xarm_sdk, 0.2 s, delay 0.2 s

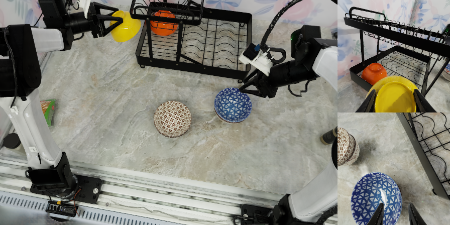R 364 -177 119, 8 64 -77, 92 -34 -18, 35. L 520 258 181, 48 -88 -7, -86 -48 17, 52. Camera -39 -8 718, 42 7 -91, 16 -99 0
right.set_servo_cartesian([364.1, -177.5, 119.3, -166.9, -38.1, 61.7])
right.set_gripper_position(324)
left.set_servo_cartesian([519.9, 257.5, 180.8, 111.5, -79.7, 7.4])
left.set_gripper_position(471)

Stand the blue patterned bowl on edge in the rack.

right.set_servo_cartesian([364.5, -177.4, 119.4, -166.9, -38.1, 61.7])
right.set_gripper_position(325)
left.set_servo_cartesian([518.2, 250.2, 174.7, 109.5, -78.4, 8.1])
left.set_gripper_position(103)
